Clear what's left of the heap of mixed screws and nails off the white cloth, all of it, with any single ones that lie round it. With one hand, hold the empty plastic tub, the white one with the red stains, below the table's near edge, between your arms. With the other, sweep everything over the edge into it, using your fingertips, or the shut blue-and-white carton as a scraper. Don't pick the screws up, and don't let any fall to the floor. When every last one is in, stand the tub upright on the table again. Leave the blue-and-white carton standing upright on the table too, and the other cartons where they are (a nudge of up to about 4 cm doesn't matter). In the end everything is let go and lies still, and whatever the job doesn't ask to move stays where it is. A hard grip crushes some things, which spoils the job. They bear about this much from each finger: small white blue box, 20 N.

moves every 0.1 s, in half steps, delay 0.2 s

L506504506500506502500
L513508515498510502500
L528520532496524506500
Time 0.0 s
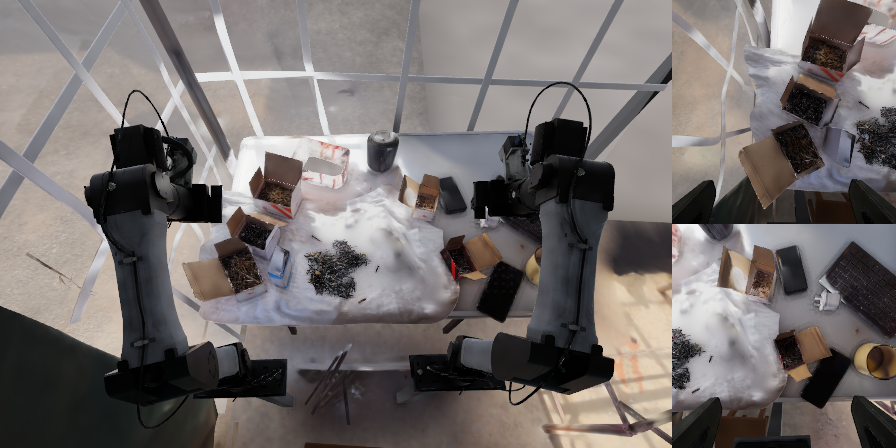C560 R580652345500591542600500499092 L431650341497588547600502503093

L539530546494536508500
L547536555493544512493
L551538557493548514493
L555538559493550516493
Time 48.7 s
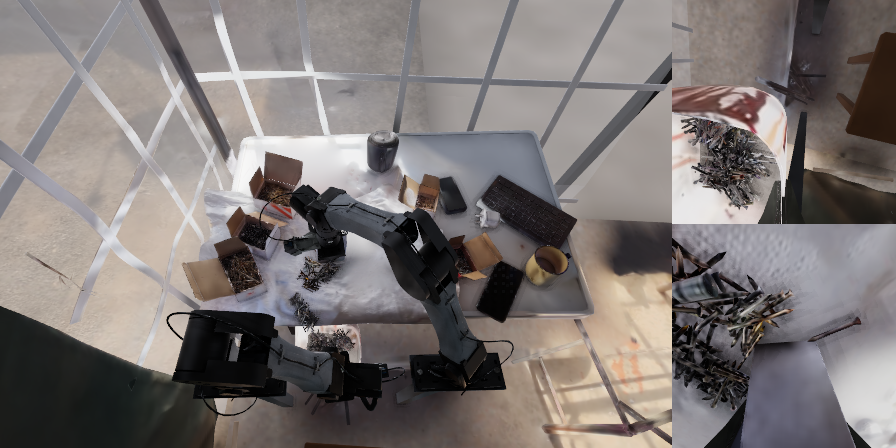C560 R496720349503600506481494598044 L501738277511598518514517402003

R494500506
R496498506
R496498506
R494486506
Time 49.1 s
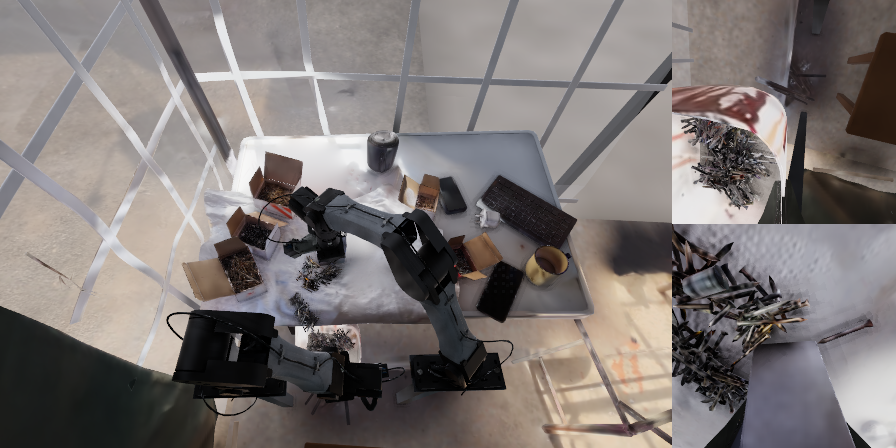C560 R495720351503600506481495598044 L501738277511598518514517402003

R496476508
R487462515504490502500
R481454519504482502500
R470462528506468504500
R464476532506456504500
R462490532504448502500
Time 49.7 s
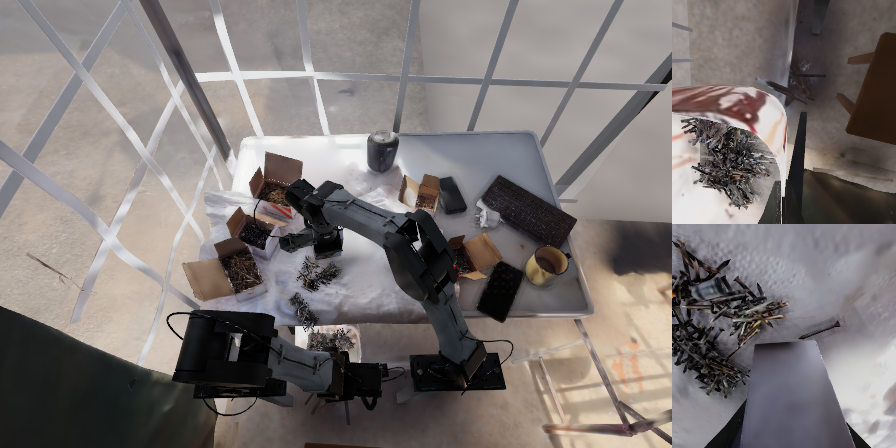C560 R491713355499600510471490595044 L501738277510598518514517402003

R462496532504444500500
R460498534504444502500
R460500536504444502500
R475500523502458502500
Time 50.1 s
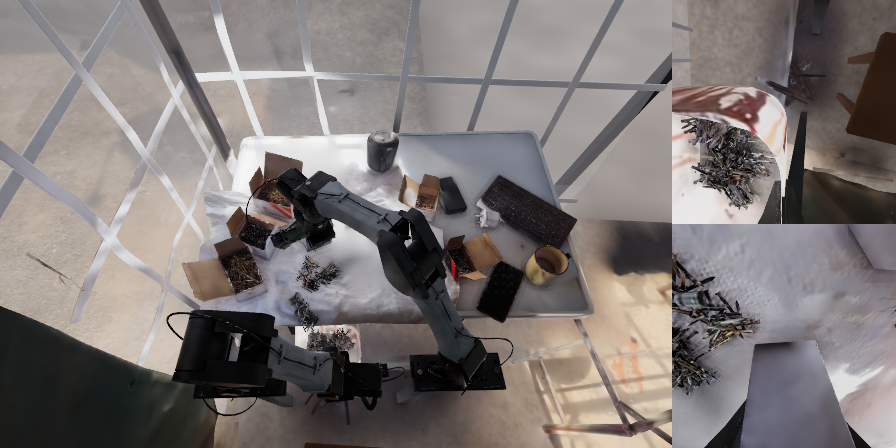C560 R483712361494599511448487584044 L501738277510598518514517402003

R479502521502462502500
R481500519500464502500
R477500521502466502500
R483502513500474502500
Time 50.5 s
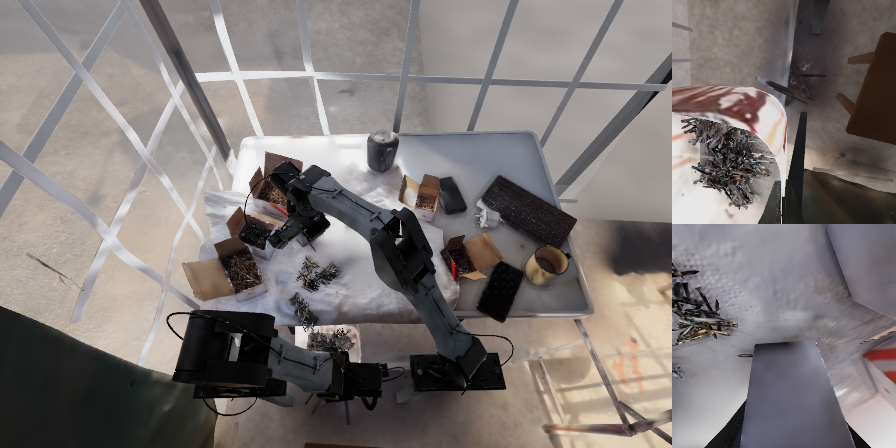C560 R479712365491599511434486574044 L501738277510598518514517402003

R487502509500478502500
R489502509500480502500
R487502509500482502500
R489502509498482502500
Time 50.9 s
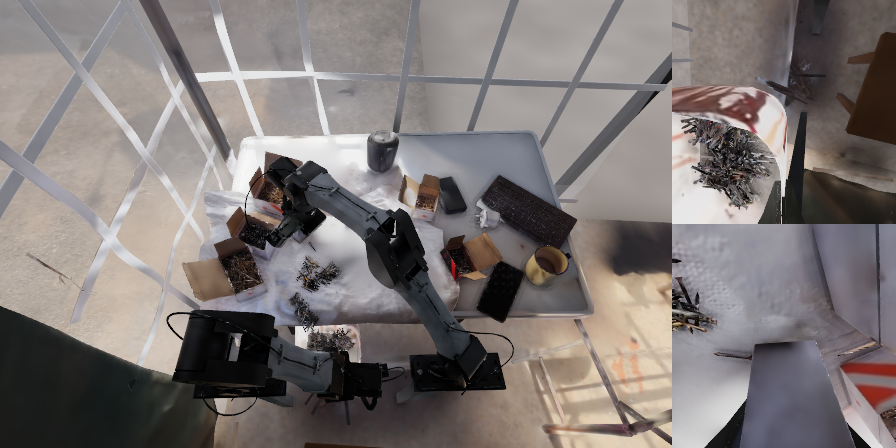C560 R476712368488599511425484564044 L501738277510598518514517402003

R489504509498482502500
R491502510500484502500
R496502506500490500500
R500502500498494500500
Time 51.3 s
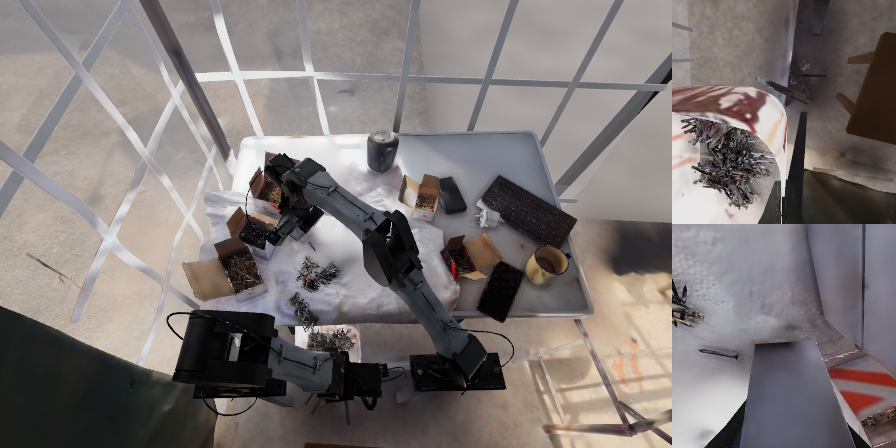C560 R474713370486599510420483557044 L501738277510598518514517402003

hold
hold
hold
hold
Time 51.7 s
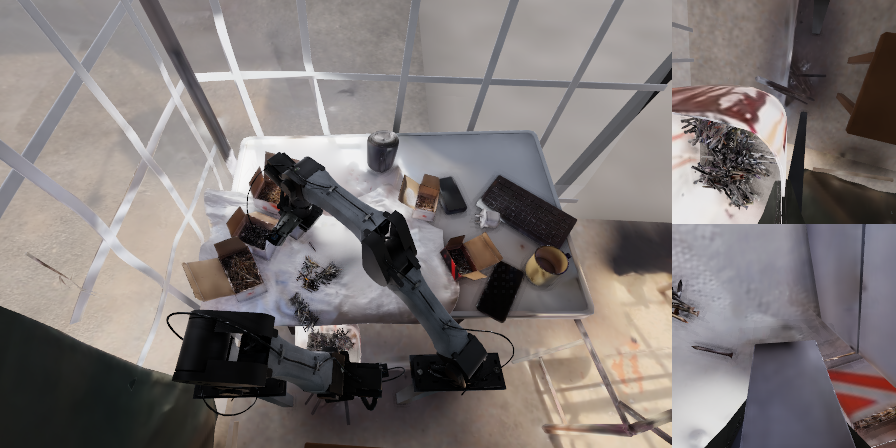C560 R474712370486599510418483555044 L501738277510598518514517402003

hold
hold
hold
hold
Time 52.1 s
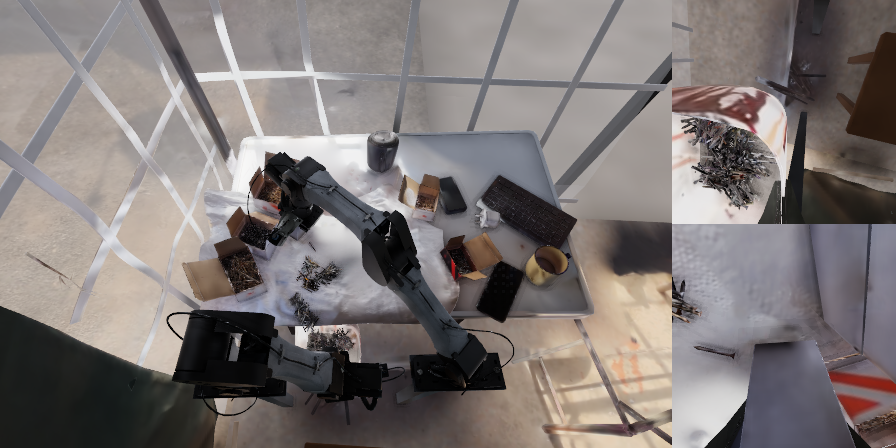C560 R474713370486599509418484555044 L501738277510598518514517402003

R500510502 L492500500
R500520502502500502500 L482500499
R504536498 L462500498
R511546491498502498500 L440500498
R513522483498506496500 L426500498
R515514479496510494500 L426500496
R526516461491522487500 L440502494
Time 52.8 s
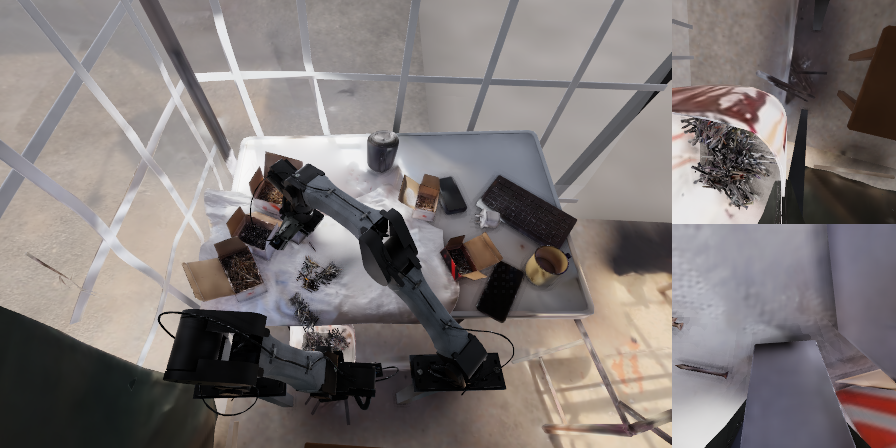C560 R474719370486599509419483555044 L495738278510598518514517402003

R537520444487534483500 L454502495
R546520433487544483500 L470504494
R549522423487548483500 L478504495
R535520416489552485500 L482504497
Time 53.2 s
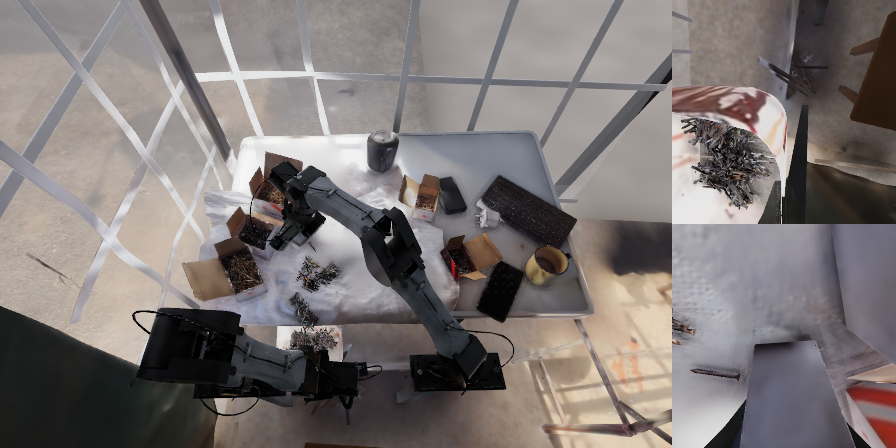C560 R477719367489599508425486565044 L489737278510598518515516402003

R525520413489554487500 L482504497
R507520410490556491500 L482504497
R496518406492558494500 L486504497
R488518403492560496500 L494502500
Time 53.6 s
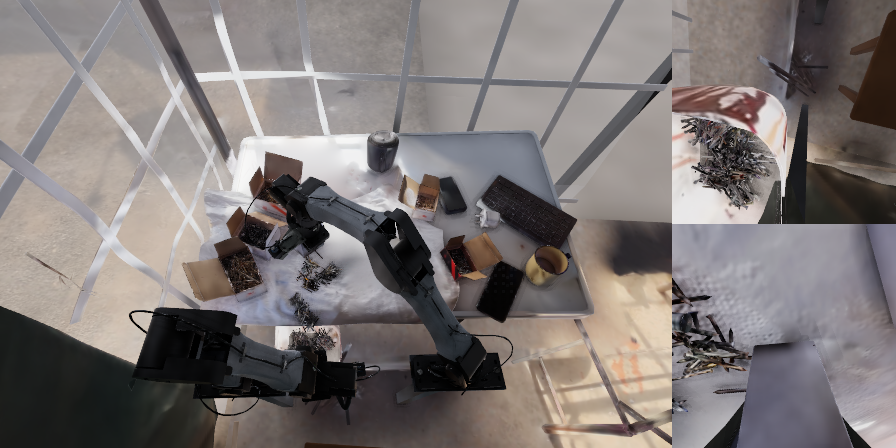C560 R481720357495600508442491581044 L487738277510598518515516402003

R482518399492558498500
R484518397492554498500
R486518395490550499500
R493516385490540499500
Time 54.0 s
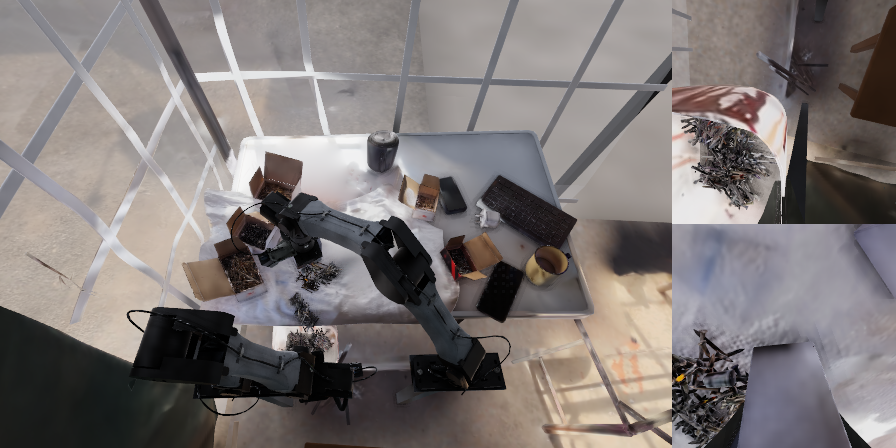C560 R478720347499599510465490593044 L487738277510598518515516402003

R499518378488530499500
R506518370488524499500
R508516394488516499500
R510516392488514497500
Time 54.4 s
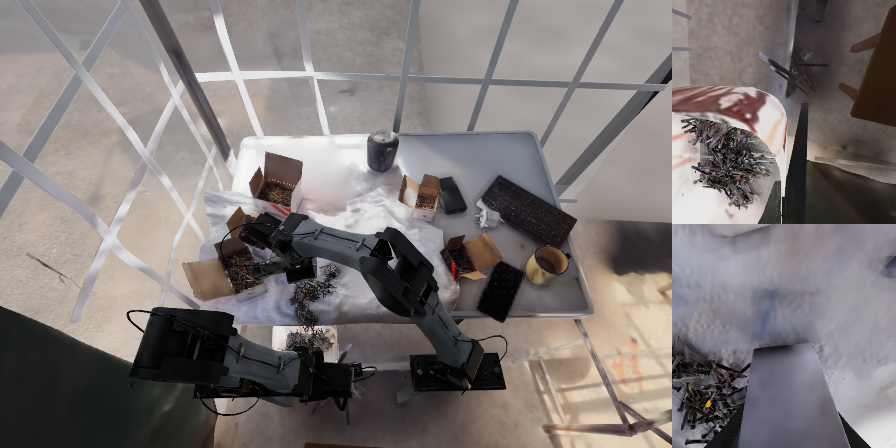C560 R476720334499599512479488597044 L486738277510598518515516402003

R513516389488514497500
R513516375488514497500
R500500500500500500500
R500500500500500500500
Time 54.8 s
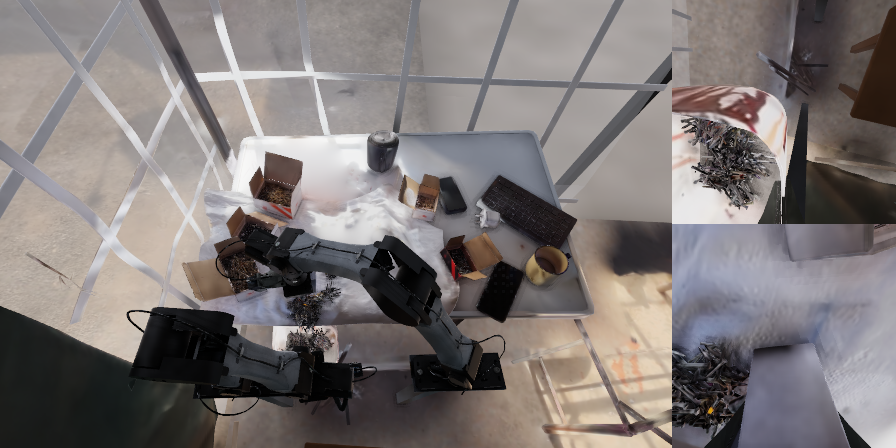C560 R476720328500599512483489598044 L487738277510598518515516402003

R496500526
R501498514
R498498504
R496498502
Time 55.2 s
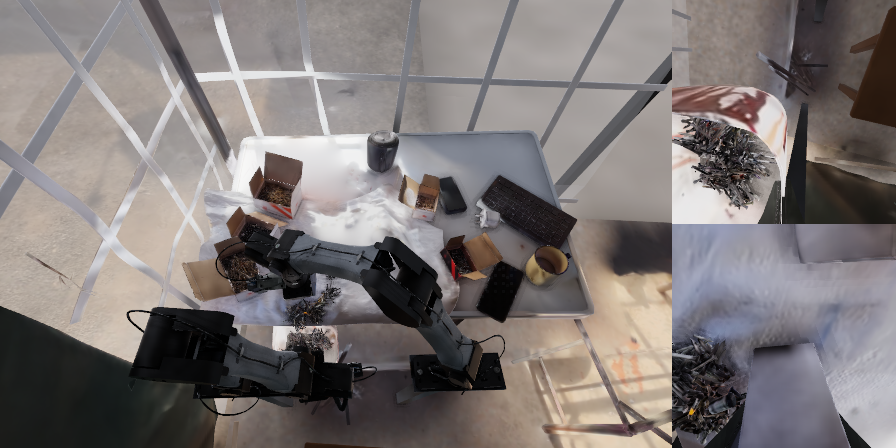C560 R476720327500600509483491598044 L487738277510598518515516402003

R496498504
R496498502
R496488506 L502500500
R498480506504496500500 L504500500
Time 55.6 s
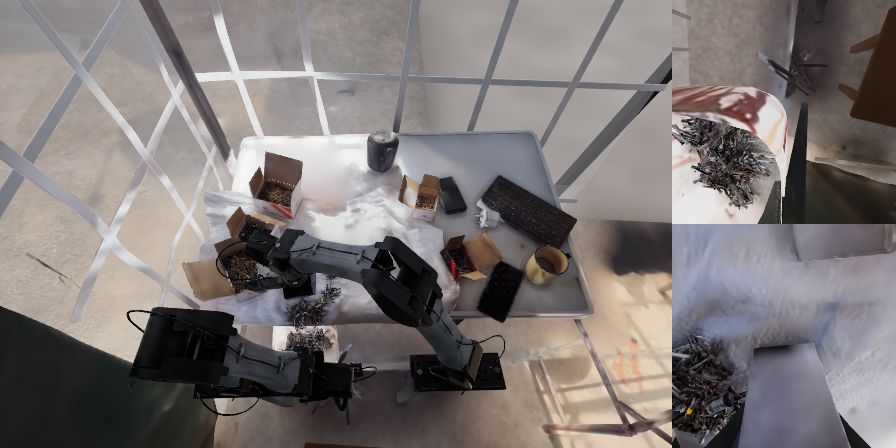C560 R476720327500600509483491598044 L487738277510598518515516402003

R493472516506490500500 L508500500
R492470526508484498500 L512500501
R492484526508484498500 L514500501
R497506520506484496500 L516498501
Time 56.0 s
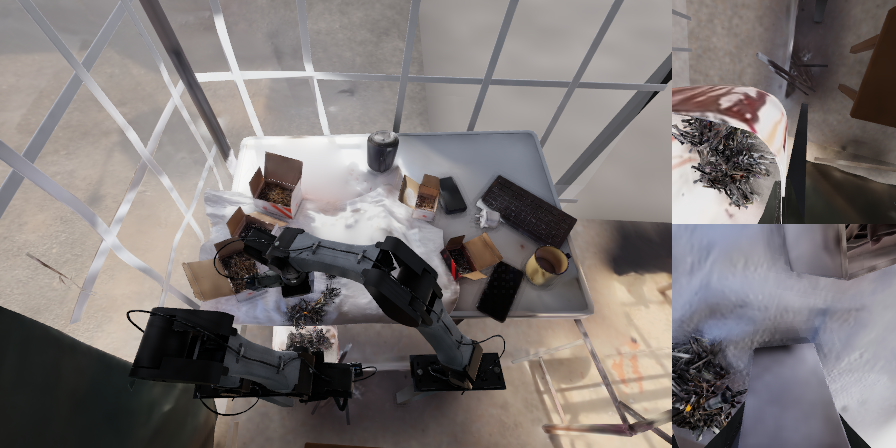C560 R474717328498599511479489597044 L487738277511598518515516402003

R506524508504490496500 L516498501
R506528500504494496500 L518496501
R517524479 L518496501
R526526461500500492500 L520496501
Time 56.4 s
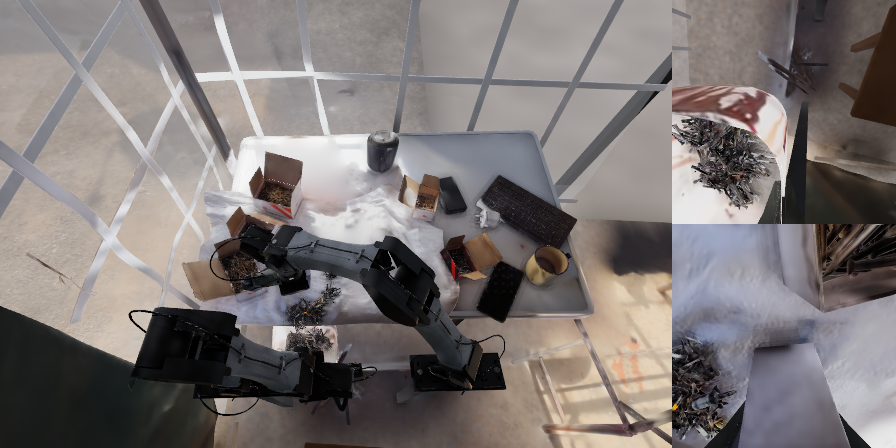C560 R472718330496599513473486595044 L486738277509598518515516402003

R530518438 L520496501
R531514414 L520494501
R531514410492504496500 L516494501
R532512404490504495500 L508496500
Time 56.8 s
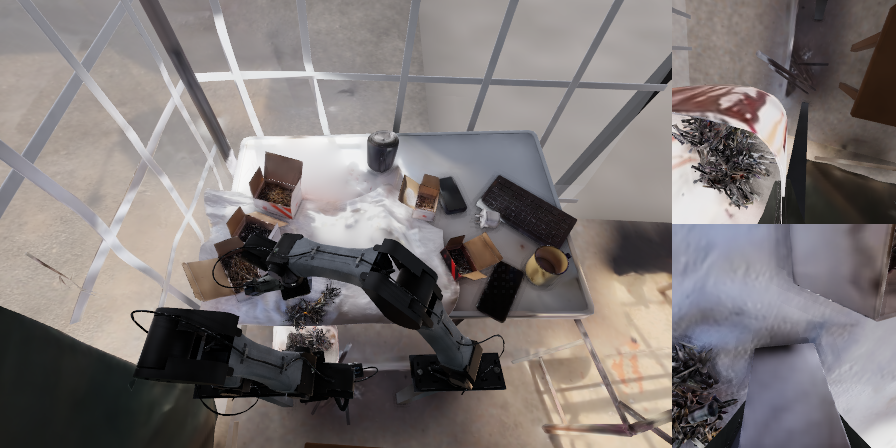C560 R474720326497598518471482594044 L488738277510598518515516402003

R534510402490506497500
R537508386488504497500
R530508406488504497500
R524492425488506497500
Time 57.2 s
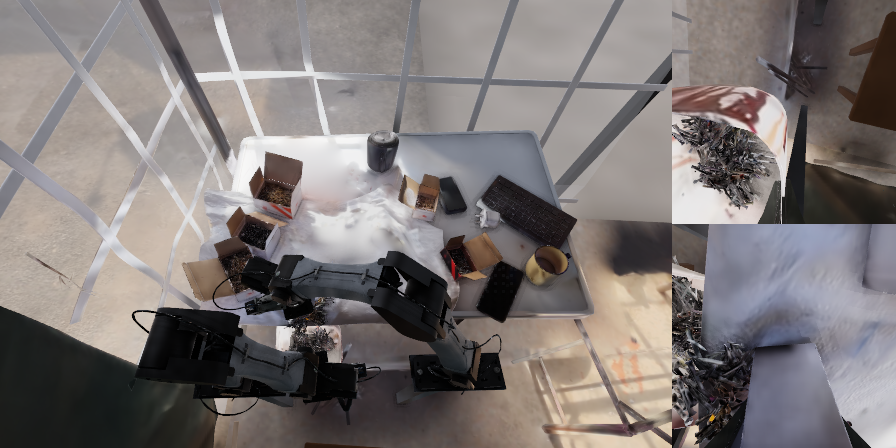C560 R476719314497598519470481594044 L489738277511598518515516402003

R524476441490508497500
R524458461490508499500
R519440485494508504500
R514440529496510508500
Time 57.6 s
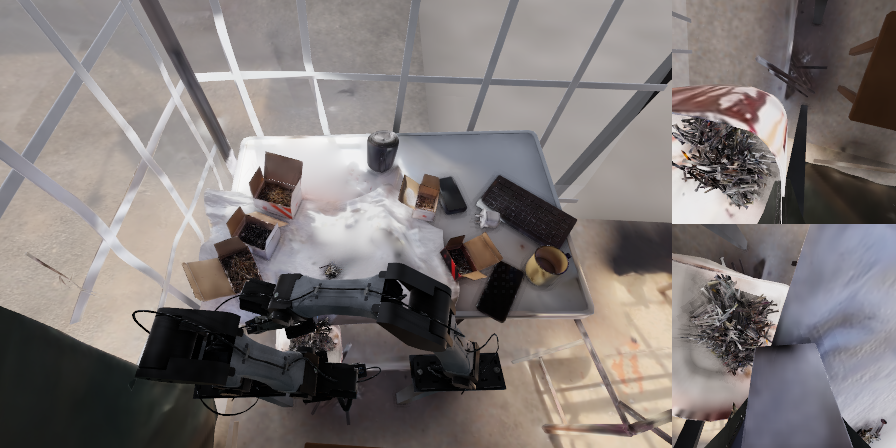C560 R479719305502599516470486594044 L489738277511598518515516402003

R509446557497512512500
R513458581497514512500
R517466585497510510500
R517468581498508508500
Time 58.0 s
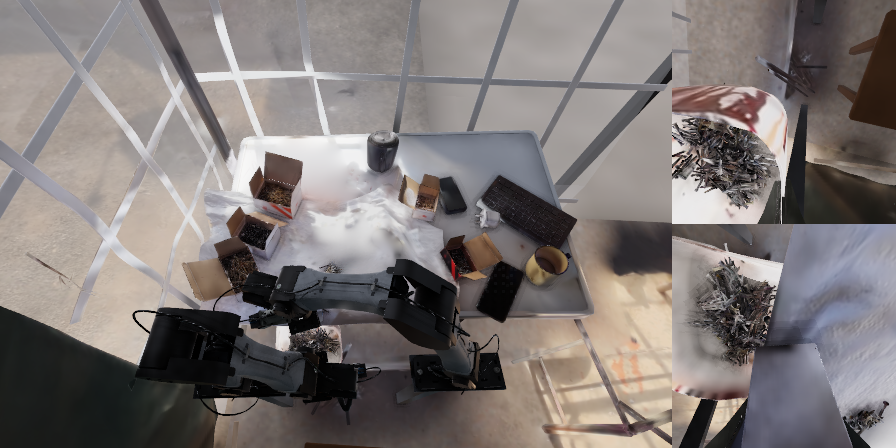C560 R482716312503599513476488596044 L489738277510598518514516402003

R515472579496506506500
R517480579496506504500
R517490579494506502500
R521502577494504500500
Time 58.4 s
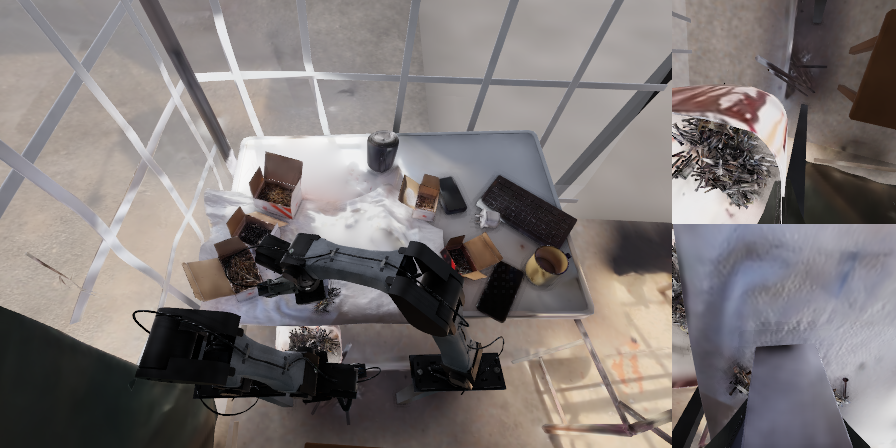C560 R484712327500599513483487598044 L489738277510598518514516402003

R523504578492504500500
R521500577494506500500
R513498551494502502500
R510498543496502502500
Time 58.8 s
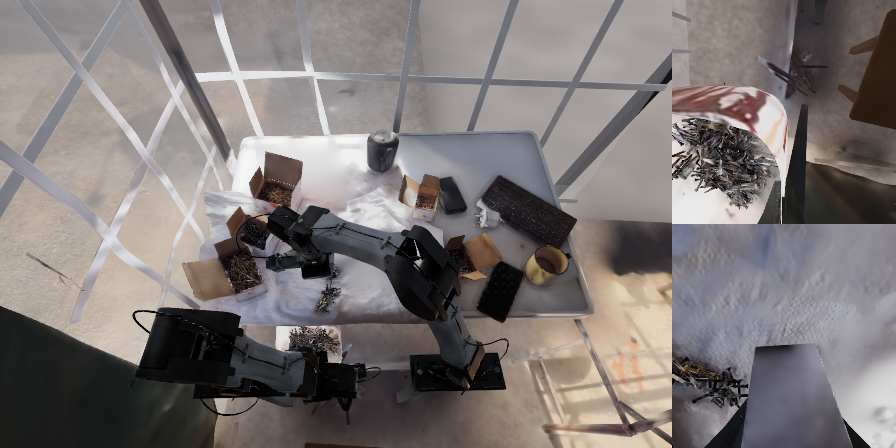C560 R488713341502599511488490599044 L489738277510598518514516402003

R510498537494502502500
R510498539494502502500
R514500539494504502500
R510500531
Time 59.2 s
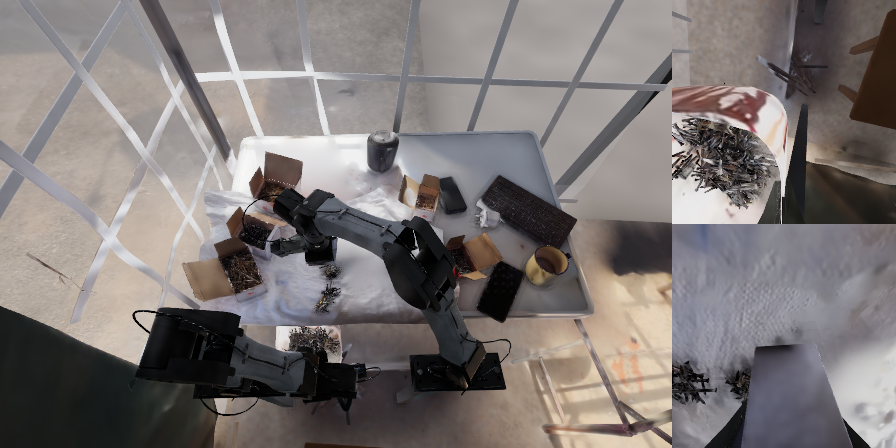C560 R490713349502599510490490599044 L489738277510598518514517402003

R507500522
R505498516496502502500
R505498514
R507498514
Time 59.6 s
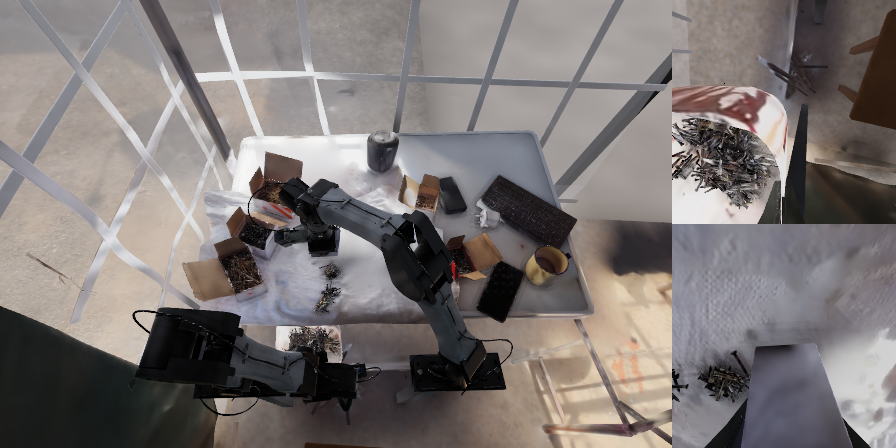C560 R491713354502600509491491599044 L489738277510598518514516402003

R507500514496504500500
R507500516494504500500
R505500510
R504500504
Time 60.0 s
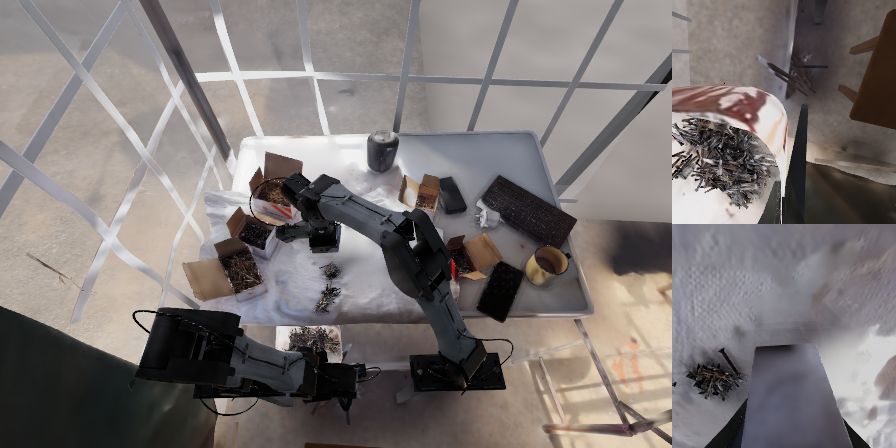C560 R491713356502600509492492599044 L489738277510598518514516402003

R504498500
hold
hold
hold
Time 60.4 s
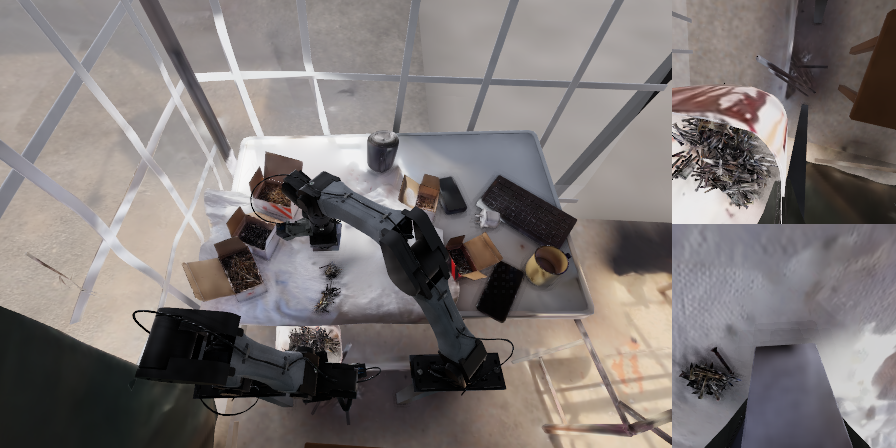C560 R492713357502600508492492599044 L489738277510598518514516402003

hold
hold
hold
hold
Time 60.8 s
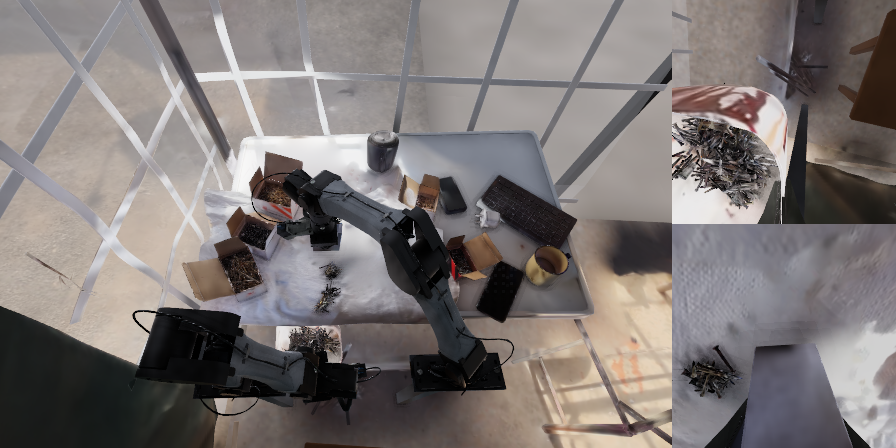C560 R492713357502600507493493600044 L489738277510598518514516402003

R502510498506502500500 L510500501
R502520496510502501500 L520500501
R509534488510504499500 L538502500
R515532483512506497500 L548506503
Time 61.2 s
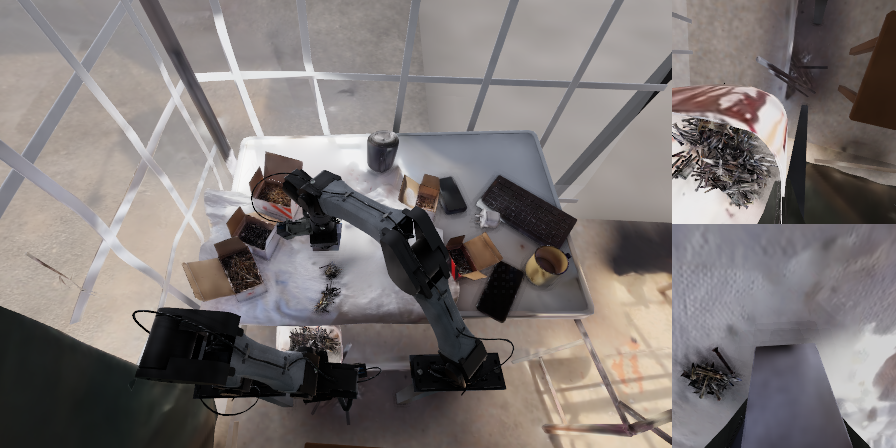C560 R491715358500600508493492599044 L490737277512598518515516402003

R513516479512506499500 L550508505
R510504471510504499500 L550506505
R509508448506504496500 L534508506
R510512430502504494500 L516508505
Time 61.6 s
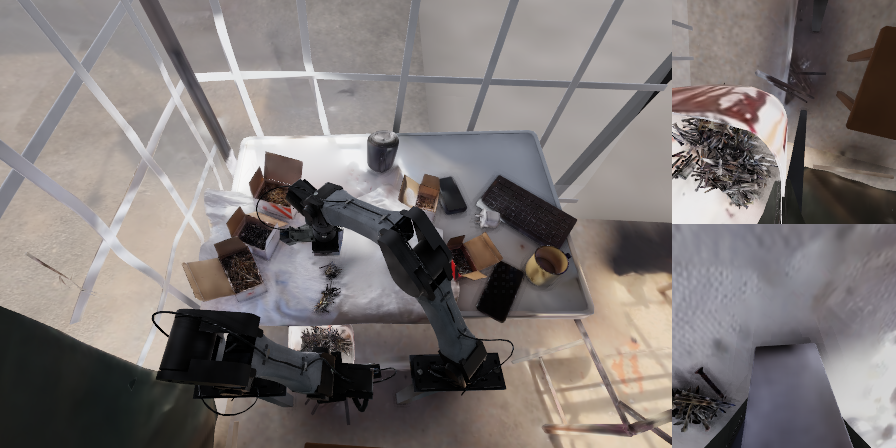C560 R492720357500599513495487599044 L499737277511598518514516402003

R512514405498504494500 L500510504
R510514392496504496500 L496510504
R500500500500500500500 L500500500500500500498
R500500500500500500500
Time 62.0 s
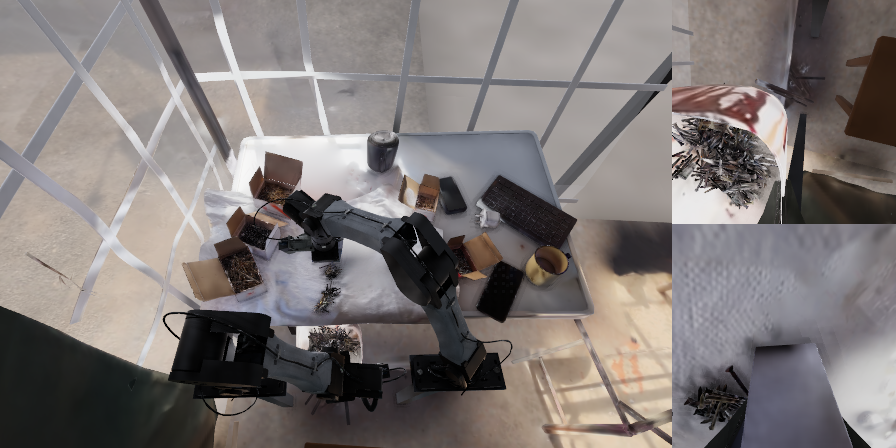C560 R492720352501599516494484599044 L502737277512598518514516402003

R491500521
R498498508
R496498504
R496498504
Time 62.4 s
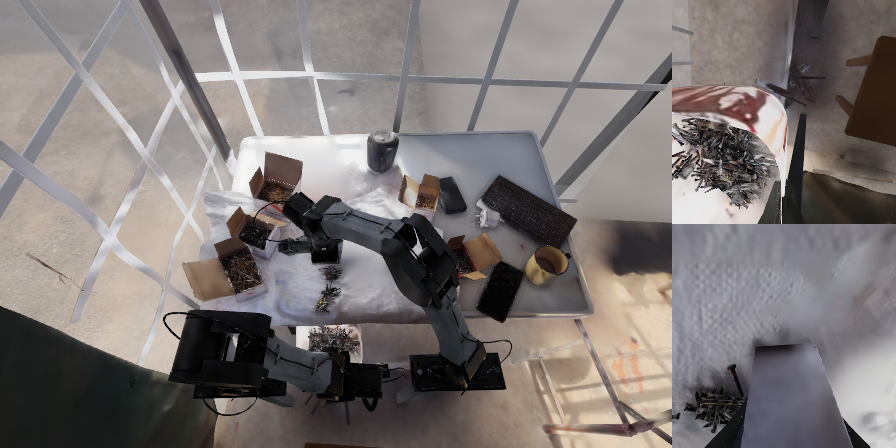C560 R492720350501599514493486599044 L502737277512598518514516402003

R496490508
R495482512 L500502500
R498480530500502500500 L498504502
R505482544496504500500 L498506502
R506498540 L498508504500500502498
R506510526 L496510504
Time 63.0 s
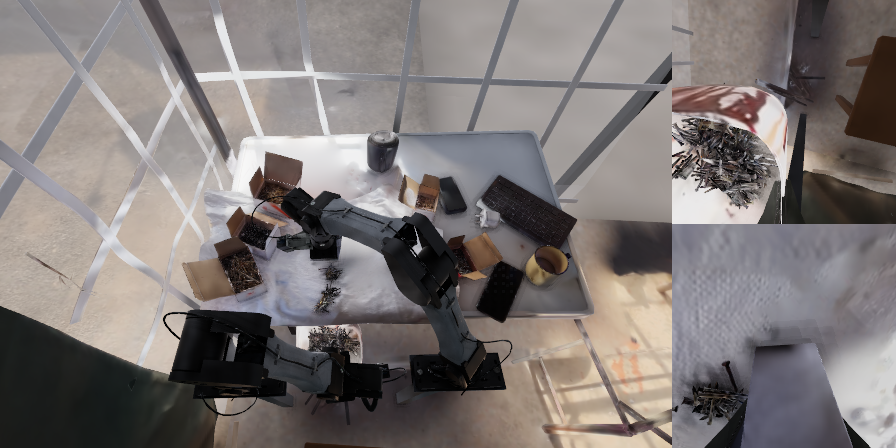C560 R492717354501599514494486599044 L502737277512598518514516402003

R502516502 L494510504
R499516490 L494510504
R499514484 L494510504
R501518476 L494510504
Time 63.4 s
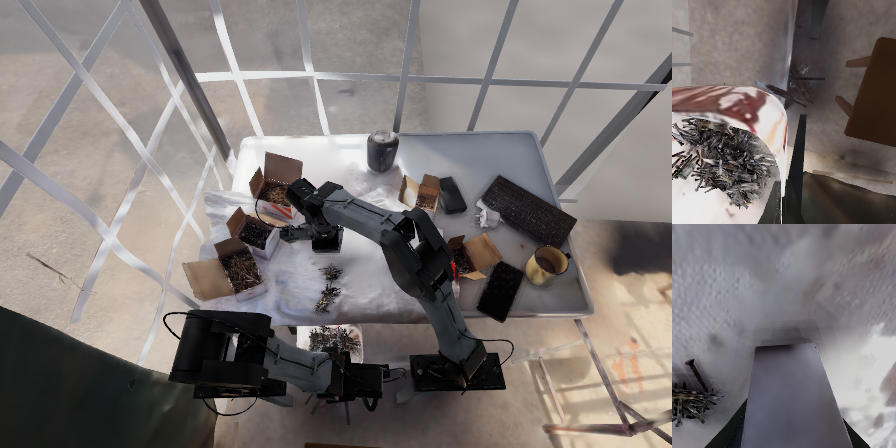C560 R492718358500599514495486599044 L502737277513598518514516402003

R506520458 L494510504
R507516444 L492510504
R505510418 L492506502
R506514392492502496500 L494504500
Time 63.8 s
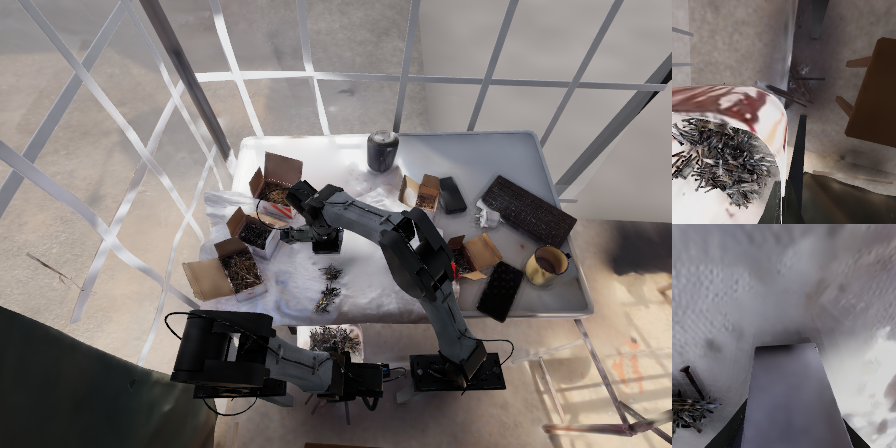C560 R493720357500599516495484599044 L502737277512598518514516402003

R507514378492502496500 L494504500
R500500500500500500500 L500500500
R500500500500500500500
R495500514
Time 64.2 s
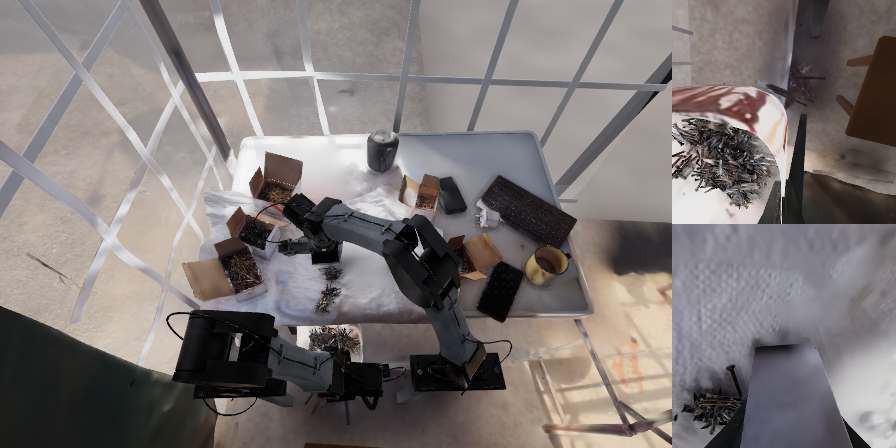C560 R492720347501599516492484598044 L502738277512598518514517402003

hold
hold
hold
hold
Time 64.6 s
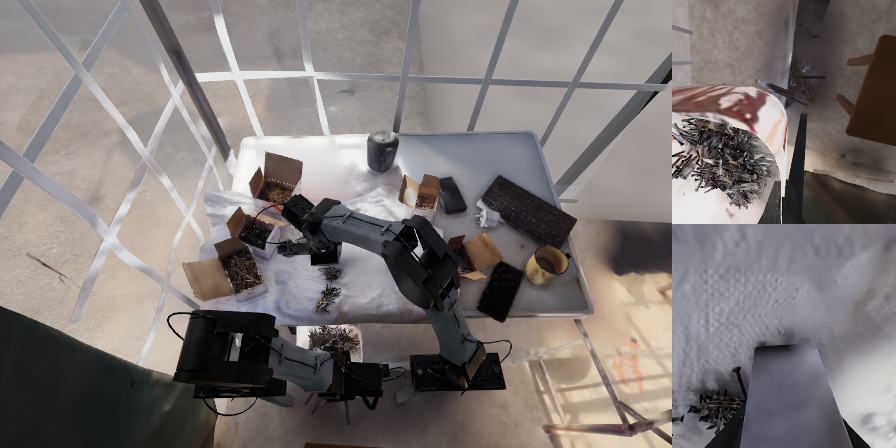C560 R492720349500599516492484598044 L502738277511598518514517402003

L504498498
L504498498
L504498500
hold
hold
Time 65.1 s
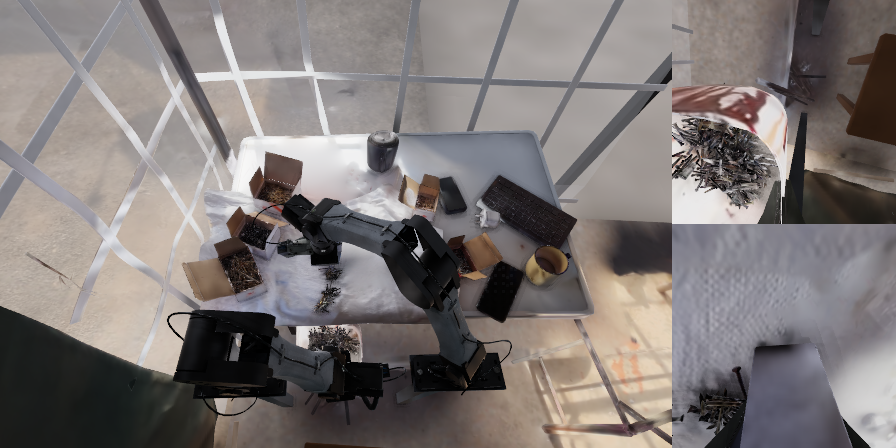C560 R492720349500599516492484598044 L502738277511598518514517402003

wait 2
R502500500498500498500
R502498502496500498500
R502496500490500497500
R498494502488500497500
R496494500488500501500
R494496496490502503500
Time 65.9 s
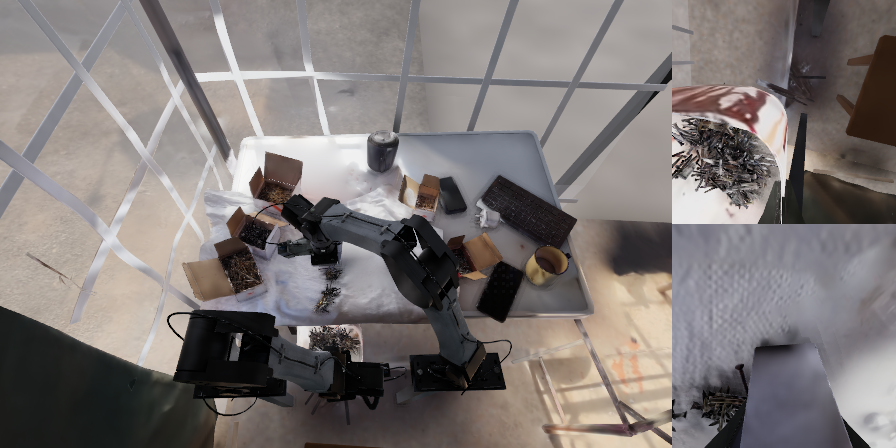C560 R492720349503599512491488599044 L502738278511598518514517402003

R494496494492502504500
R495498490494502502500
R495498488
R497498486494500502500
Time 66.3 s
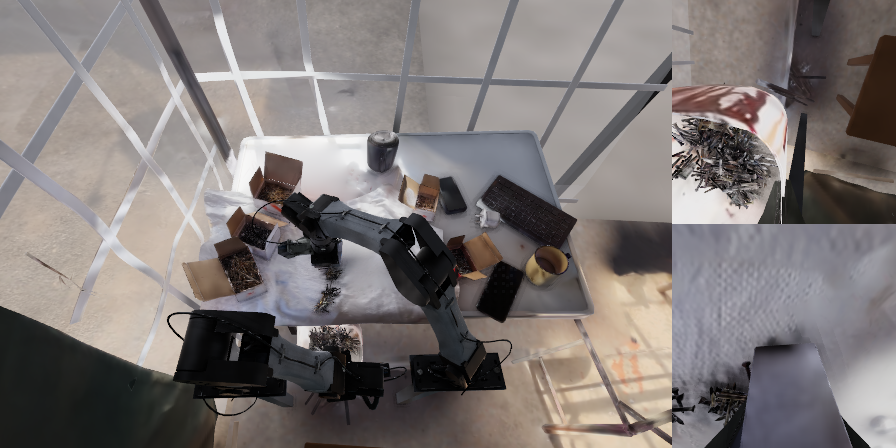C560 R492720348502600509491491599043 L502738278511598518514517402003

R499498482
R501498478
R501500476
R504498470
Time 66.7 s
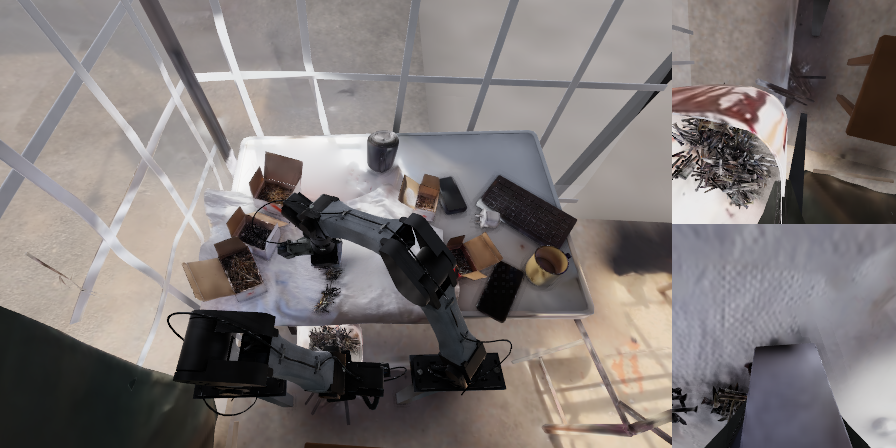C560 R492720347502600509491492599043 L502738278511598518514517402003

R504496466
R502498464
R500496470
R499496476
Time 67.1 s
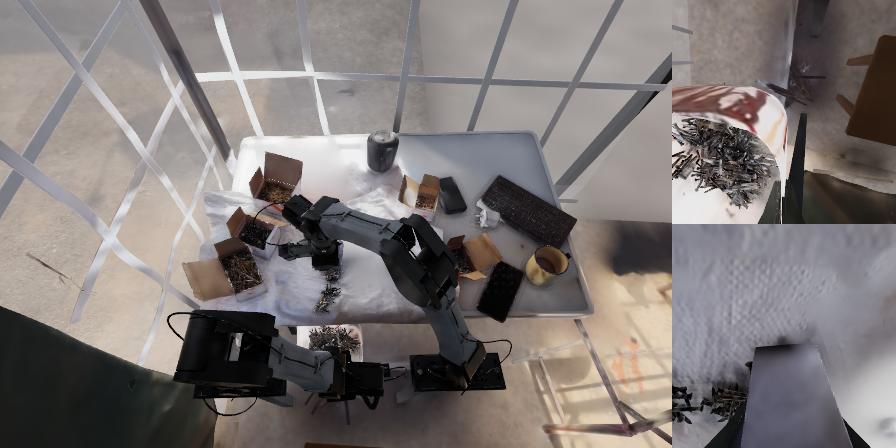C560 R493720346503600508492492599044 L502738278511598518514516402003

R499496478
R499496478
R499496478
R499496482
